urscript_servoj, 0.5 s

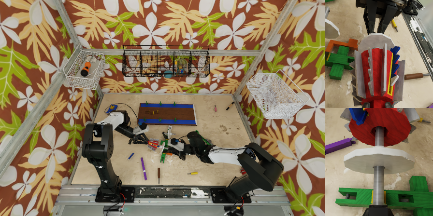R joints 42 89 31 23 -32 -22, 219 12 70, 16 85 -50, 98 -18 0, 13. L joints -2 106 70 -79 58 104, 250 152 121, -27 -84 -48, -95 16 26, 16. Camera -109 64 874, 63 0 -78, 0 -100 1
servoj([0.7253, 1.5538, 0.5423, 0.3980, -0.5563, -0.3755]) # right
rq_move(218) # right
servoj([-0.0375, 1.8537, 1.2166, -1.3834, 1.0088, 1.8116]) # left
rq_move(211) # left

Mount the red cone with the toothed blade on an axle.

rq_move(255) # right
servoj([-0.0882, 1.8297, 1.1778, -1.2837, 1.0290, 1.7187]) # left
rq_move(255) # left
